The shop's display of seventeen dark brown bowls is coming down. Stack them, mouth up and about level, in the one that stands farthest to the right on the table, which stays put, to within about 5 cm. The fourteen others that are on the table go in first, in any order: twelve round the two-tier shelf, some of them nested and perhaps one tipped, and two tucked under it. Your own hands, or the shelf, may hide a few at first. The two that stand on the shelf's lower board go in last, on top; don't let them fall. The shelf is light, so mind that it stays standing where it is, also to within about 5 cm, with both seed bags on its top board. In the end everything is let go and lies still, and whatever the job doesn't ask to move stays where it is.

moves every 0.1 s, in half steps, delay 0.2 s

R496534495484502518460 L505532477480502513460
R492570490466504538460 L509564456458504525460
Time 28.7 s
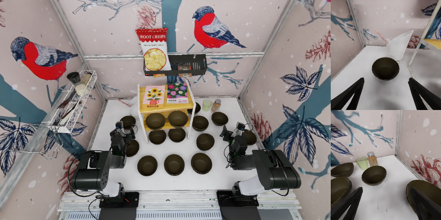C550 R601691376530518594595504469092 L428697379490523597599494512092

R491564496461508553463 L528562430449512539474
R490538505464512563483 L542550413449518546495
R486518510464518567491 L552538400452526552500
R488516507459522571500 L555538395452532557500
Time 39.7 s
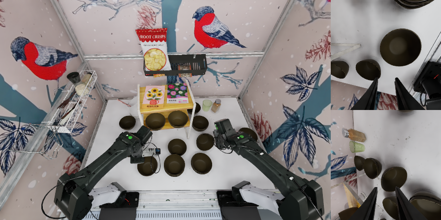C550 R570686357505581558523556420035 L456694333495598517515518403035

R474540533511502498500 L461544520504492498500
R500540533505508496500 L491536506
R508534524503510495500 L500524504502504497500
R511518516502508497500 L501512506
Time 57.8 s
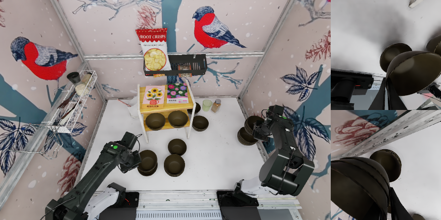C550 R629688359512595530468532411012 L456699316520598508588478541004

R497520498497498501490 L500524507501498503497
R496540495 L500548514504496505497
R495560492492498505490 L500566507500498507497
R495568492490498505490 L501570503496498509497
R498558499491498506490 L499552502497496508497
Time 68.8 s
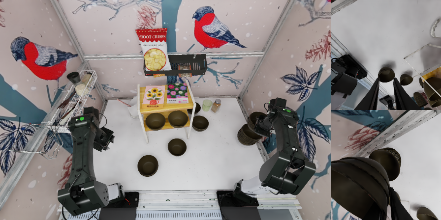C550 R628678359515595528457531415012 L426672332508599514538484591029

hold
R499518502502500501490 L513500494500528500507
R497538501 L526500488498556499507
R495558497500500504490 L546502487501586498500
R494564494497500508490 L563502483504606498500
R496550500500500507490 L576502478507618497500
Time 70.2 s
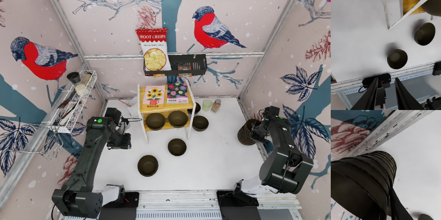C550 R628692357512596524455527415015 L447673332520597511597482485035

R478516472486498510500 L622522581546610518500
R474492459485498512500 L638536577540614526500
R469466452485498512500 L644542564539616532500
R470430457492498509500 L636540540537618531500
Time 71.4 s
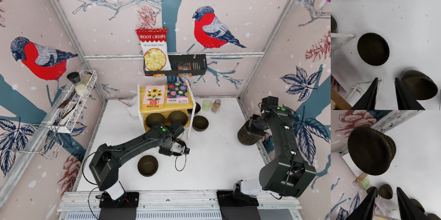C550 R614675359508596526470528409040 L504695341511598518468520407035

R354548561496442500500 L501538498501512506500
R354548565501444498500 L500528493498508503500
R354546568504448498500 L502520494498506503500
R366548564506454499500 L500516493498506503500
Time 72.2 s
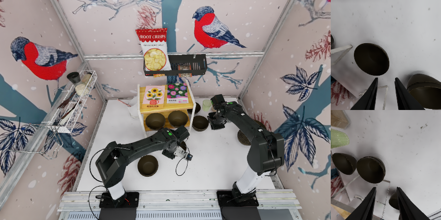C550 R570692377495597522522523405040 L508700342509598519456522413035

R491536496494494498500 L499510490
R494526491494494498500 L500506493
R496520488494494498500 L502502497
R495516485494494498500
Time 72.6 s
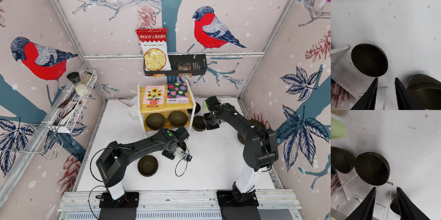C550 R564698382494597524527524407040 L507702341509598519455520413035

R495514485492494497500
R495512485492494497500
R495512485492494497500
R497512486492496497500
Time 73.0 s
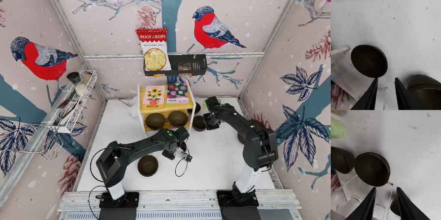C550 R564699382494597524527525407040 L508702341509598518455520413035

R497510486494496498500
R496508488
R497504491
R499502494
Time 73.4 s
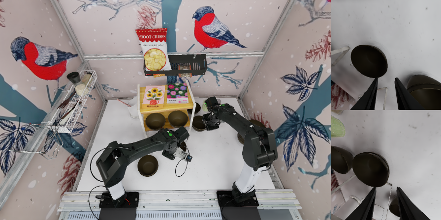C550 R564699382494597523529524407040 L508702341509598518455520413035

hold
hold
hold
R494524517503502502500 L509520508505500496500
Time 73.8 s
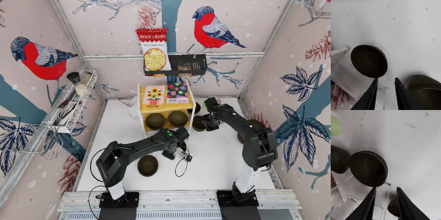C550 R563700381494598521530522407040 L508702341509598518455520413035

R488548533508502503500 L518542516507500493500
R489570531504502500500 L514560519505498496500
R489578528503502499500 L510564518503498499500
R492558523 L507546514
R496538521504502500500 L504530512504500498500
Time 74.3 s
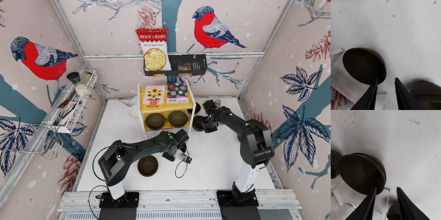C550 R563709381495598519530520407040 L508710341509598517454519413035

R497514519506502502496 L506510513504500498465
R497504519506502502500 L506502513504500498465
R498500518506502502492 L504498512504498498484
R497500515506502502494 L502498508
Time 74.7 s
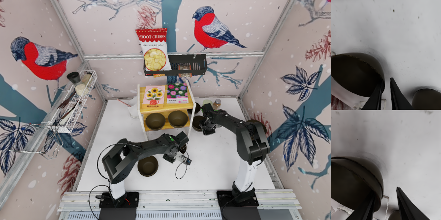C550 R562716382495598517530518406039 L508716341508598517454519413016

R499500513504502500492 L490502501498500503500
R500500512504502500495 L480504494495500508500
R501502510504502500492 L482472491496504507497
R501502510504502500495 L485438490500506504497
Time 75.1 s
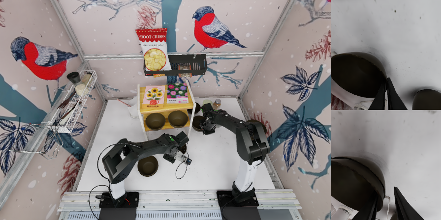C550 R562716383495598519530519407028 L509716341509598518454520413004

R501502510502502501492 L472404477501510503497
R501502506502502501495 L467372467504512498497
R502502504500502500480 L439358451507510493497
R500498504502502501482 L412364437507508493497
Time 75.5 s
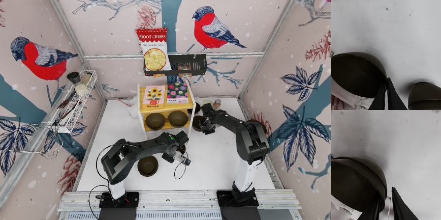C550 R562716383494598520530521407020 L506713340505599515452516414004

R505502489494502498492 L381392419502504497497
R508508472486502496493 L358424407
R513466475491504496493 L355454407498498503497
R518424479492506497493 L360470415499492502497
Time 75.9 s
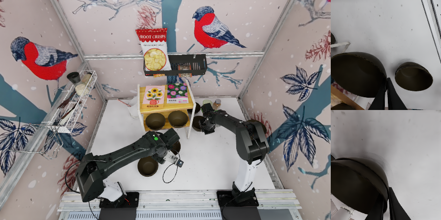C550 R562716384494598521530522407008 L497692333512597520450524417004

R546370477501514498493 L384490433501490498497
R567324484512520500493 L406504449503488495497
R601306477522526500493 L438528467500490500497
R619312467523528498493 L460542477498494503497
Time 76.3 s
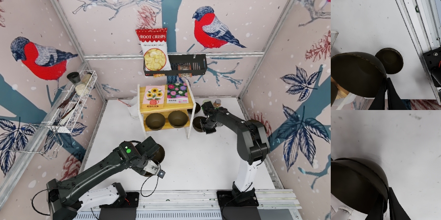C550 R564709381496599516527516405008 L473687318512597521453524415004

R630342446518530495493 L478538486
R633362438516532494493 L489524495499498502497
R635372434518538495493 L499504502
R638372434522542495493 L503494507504498493497
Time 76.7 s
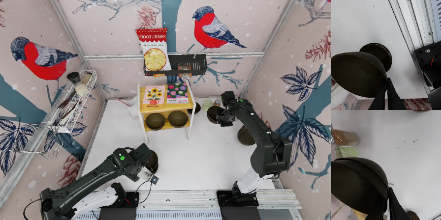C550 R583683378499596527510527404008 L466694314508598517453519414004

R646384435527552496493 L504492505504498493497
R654398437525560497493 L502492504504498493497
R649436446520560499493 L503492502503500495497
R637466457516556498493 L503492502503500495497
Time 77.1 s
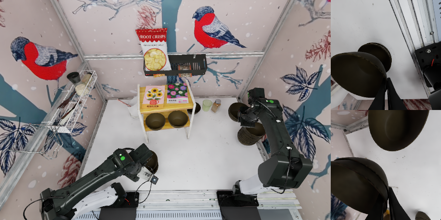C550 R607667368508594534485535408008 L465695314508598517454519413004

R587504468507538500493 L502494501
R546528477502522501493 L502494501
R515530488502508501493
R507512497506504499493
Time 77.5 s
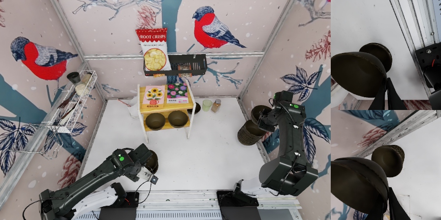C550 R627666359517593532459536416008 L466694314509598518455521413004

R507490504510502495493
R509478508513502494493
R508476505513502494493
R507476504513502494493
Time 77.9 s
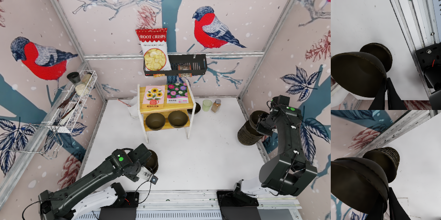C550 R627672357515595528457532415008 L466694314510598519455521413004

R507476504512502493493
R506476502510502495493
R506476502510502495493
R506482502508502495493
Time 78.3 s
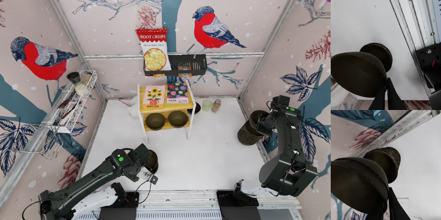C550 R627672358516594530457533416008 L466694314510598519455521413004

R503490502
hold
hold
hold
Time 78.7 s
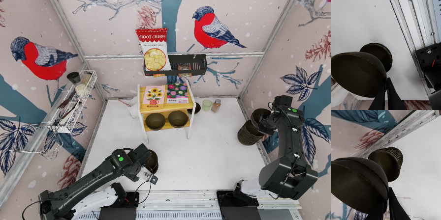C550 R628669358518593533457538418008 L466694314510598519455521413004

hold
R497522498492498505493 L507524507499500497497
R492544495485498509493 L514548511496502495497
R491564492478498512493 L507572507491500499497
R490580494473498516493 L498580499487500506497
R492576495476498515493 L496566495490502505497
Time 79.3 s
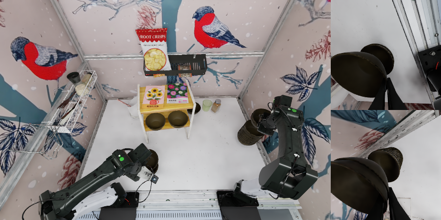C550 R628669358518593533457537418008 L466696315511597519456522413004

R492564497480498513493 L495550492492502505497
R492548495486498510493 L497528493
R492540495489498510493 L497518493
R492530495493498507493 L497512493497500501526
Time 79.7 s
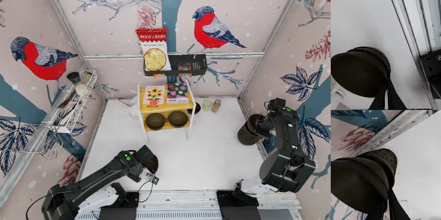C550 R628679357512597522455526414008 L465707315507599513455514412004

R492524497493498507493 L495510492496500502526
R492520497493498507493 L483510482491500506519
R493518496493498507493 L472510470487500513500
R493518496494500506527 L467484467487500513500
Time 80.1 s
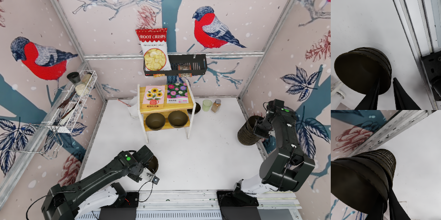C550 R627682357512597521455524414008 L466707315508599513455516412028

R493516496494500506527 L466456464487500513500
R486516484489500510521 L464424482492490509500
R481518471484500511500 L462404497497478505500
R478486464485498509500 L432410518497452505500
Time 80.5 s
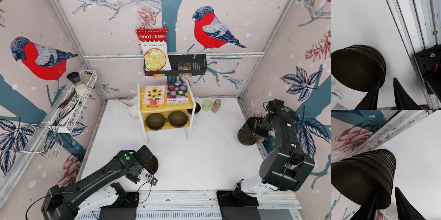C550 R627683357511597520455523414033 L464704313505599510455511411029

R480454461487498506500 L407422530496430507500
R484422478496492500500 L388438537494416506500
R488406492502486494500 L386448536491416506500
R467428522501462487500 L384454540491418503500
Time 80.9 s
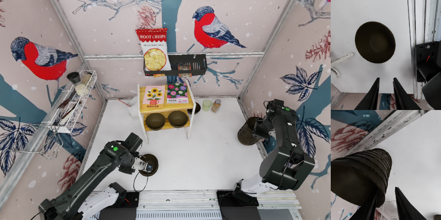C550 R626680355509598517455519413034 L453689320504599515484515403029

R449454546500442481500 L384456544492418502500
R413496580495420475500 L380454546496424500500
R396522602495408471500 L382454548498432499500
R390536620498404466500 L406460535501450498500
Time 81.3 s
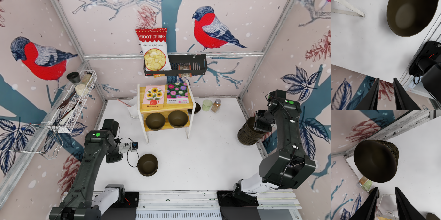C550 R621669361511597523472526407034 L431681329496599513534514407029

R392538631505406463500 L432472525501466498500
R398536637513410461500 L470486507499484497500
R399534639519414460500 L491494499498494496500
R399532639523420460500 L503498495
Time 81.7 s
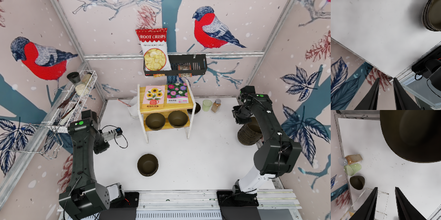C550 R601677379510596525523522405034 L414674336491599513560516422029

R397530643528424461500 L506498494
R395532642530430460500 L504498493
R393534641534434462500 L504498493
R400542630530444467500 L503500495
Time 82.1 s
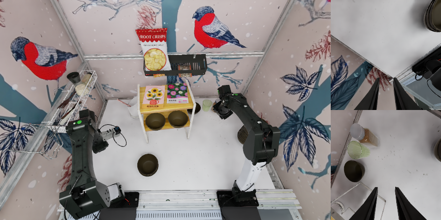C550 R582687399512592536563521425034 L413674336492599514561516423029

R406546620527452472500 L502500497
R438544596520468480500
R466540575516480486500
R488520552511490490500
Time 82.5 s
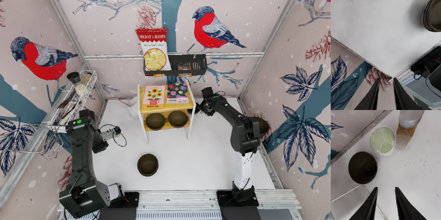C550 R566699416512587548584517449034 L413674336493599512561514422029

R497504538510496495500
R499490528509498497500
R499486521509500497500
R501488517507500497500
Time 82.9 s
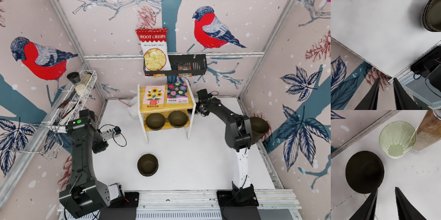C550 R562705422511586550588515455034 L414674335493599512561514422029

R500488514507500497500
R500490514507500497500
R500490514505500496500
R500492512
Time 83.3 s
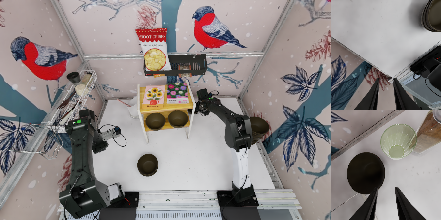C550 R562704423511585551588515455034 L414674335493599512561514422029

R500496507
hold
hold
R498504499
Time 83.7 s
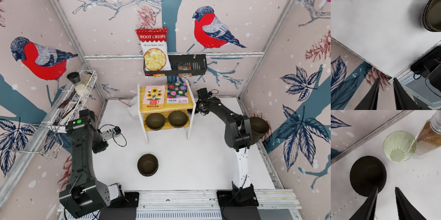C550 R562703425512584553588515455034 L414674335493599512561514422029

R498504499
hold
hold
hold
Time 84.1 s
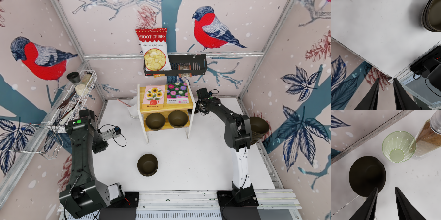C550 R563703425513584553588515455034 L414674335493599512561514422029

hold
R499514516502500501500
R499530531504498500500
R500546538
R504550538502500501500
R508534531
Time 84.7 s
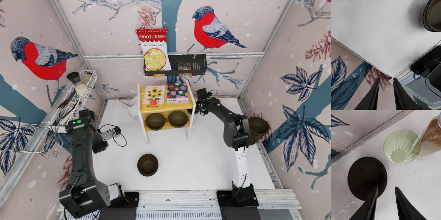C550 R562707427513584553588515456034 L414674335493599512561514422029

R510516528
R510500518505500503493
R505492515505500503493
R502492511503500502492
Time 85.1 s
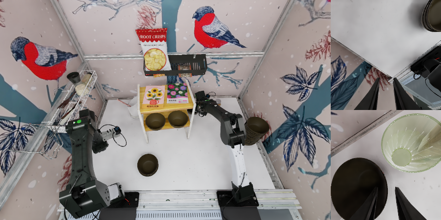C550 R563714430513584552589514456033 L414674335493599512561514422029

R502494508502500504495
R503496507501500503494
R502500504
R502500504501500503494
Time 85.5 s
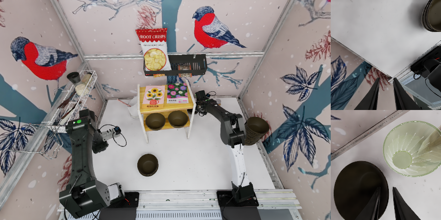C550 R563714431513583554588514456023 L414674335493599512561514422029

R502502501499500502495
R500502500499500502493
hold
R498502499500500500485
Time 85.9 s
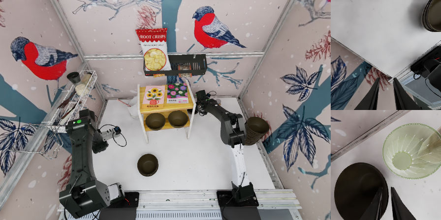C550 R563713432513583554588515456016 L414674335493599512561514422029

R500502500500500500487
R502504497497502501500
R504506493497504501500
R503462502507512504500
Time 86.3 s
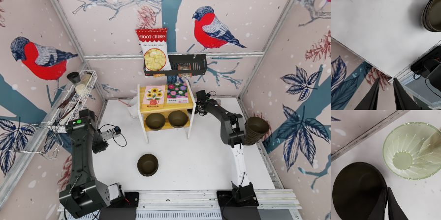C550 R563714432512583554588515456004 L414674335493599512561514422029

R501418510517520511497
R503378499521526511497
R504344486526530512497
R524328456520528506497
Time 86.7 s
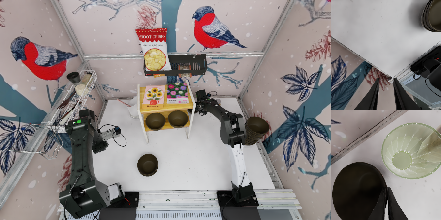C550 R563712432513583554586518452004 L414674335493599512561514422029

R541324436514526500497
R565340413503522495497
R586370396492520490497
R604402382485520490497
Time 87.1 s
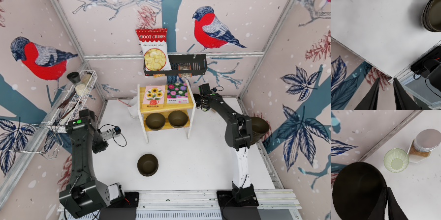C550 R566694430516579559580525445004 L414674335493599512561514422029

R620416373482524491497
R623422367484526495497
R619420367489526495497
R615422365492526497497
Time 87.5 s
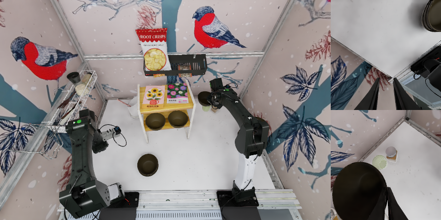C550 R582675415523581553574521436004 L414674335493599512561514422029

R612426363495528497497
R612430363498530499497
R609436363500532500497
R608442365501534498497
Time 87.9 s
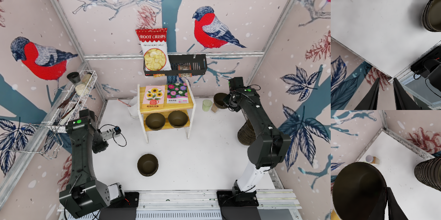C550 R601664397531583547564518426004 L414674335493599512561514422029

R605448366501536498497
R607462367501540498497
R608472369501542498497
R594492387501538498497
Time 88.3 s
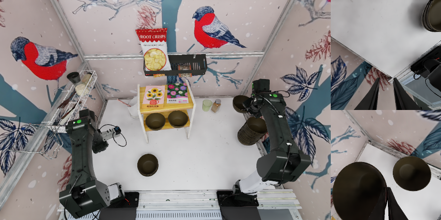C550 R621654378540582542548520415004 L414674335493599512561514422029

R578506408499534497497
R541530436496520500497
R517546459494510501497
R502538475
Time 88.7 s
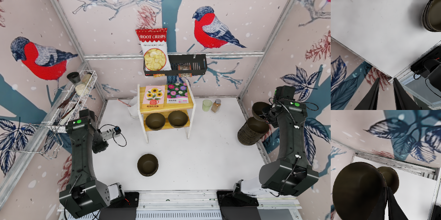C550 R638654361548582532529519406004 L414674335493599512561514422029

R498520484501502498497
R498496492506500494497
R499486494508500495497
R498484492506500494497
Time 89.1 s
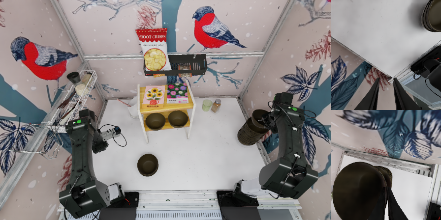C550 R639662357546585525525514404004 L414674335493599512561514422029

R498486492506500494497
R498486492506500494497
R497486491505500496497
R498486492
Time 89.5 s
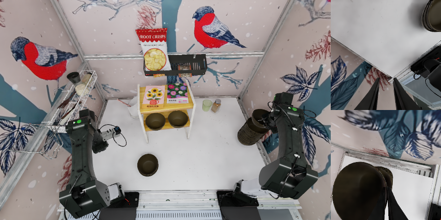C550 R639662358547584526526515405004 L414674336493599512561514422029

R499492494
hold
hold
hold
